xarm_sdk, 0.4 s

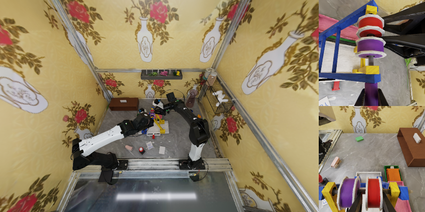R 349 -11 257, -1 89 -45, 100 1 -1, 28. L 251 7 257, 62 -43 -65, 2 -82 57, 17. Camera -134 -53 893, 65 0 -76, 0 -100 -1
right.set_servo_cartesian([348.7, -11.0, 256.6, -178.6, -63.5, 89.4])
right.set_gripper_position(253)
left.set_servo_cartesian([251.3, 7.3, 256.6, 138.7, -30.1, 25.4])
left.set_gripper_position(154)

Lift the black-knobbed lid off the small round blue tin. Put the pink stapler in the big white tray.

right.set_servo_cartesian([348.9, -46.4, 274.0, -178.0, -63.7, 89.0])
right.set_gripper_position(247)
left.set_servo_cartesian([244.9, 12.7, 258.6, 139.4, -30.3, 25.4])
left.set_gripper_position(306)
